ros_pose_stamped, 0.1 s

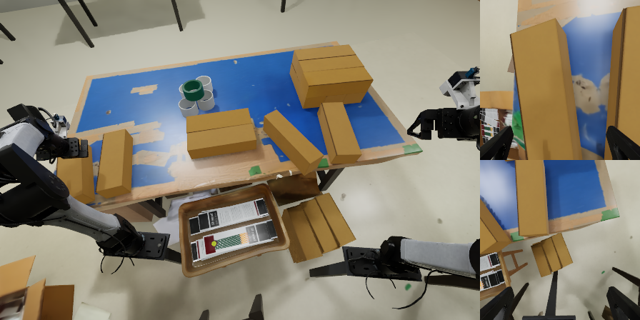R 278 -442 308, 47 -1 -88, -1 -100 1, 95. L 270 684 142, 25 41 -88, 35 -88 -31, 94. Camera -82 1 720, 52 8 -85, 7 -100 -5
right_pose: {position: {x: 0.2781, y: -0.4422, z: 0.3075}, orientation: {x: 0.971, y: -0.002, z: 0.240, w: 0.004}}
right_gripper: {position: 0.0946}
left_pose: {position: {x: 0.2701, y: 0.6840, z: 0.1417}, orientation: {x: -0.957, y: -0.150, z: -0.160, w: 0.189}}
left_gripper: {position: 0.0939}

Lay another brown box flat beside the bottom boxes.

right_pose: {position: {x: 0.2782, y: -0.4421, z: 0.3076}, orientation: {x: 0.971, y: -0.002, z: 0.240, w: 0.004}}
left_pose: {position: {x: 0.2631, y: 0.7031, z: 0.1328}, orientation: {x: -0.956, y: -0.189, z: -0.138, w: 0.179}}
left_gripper: {position: 0.0946}
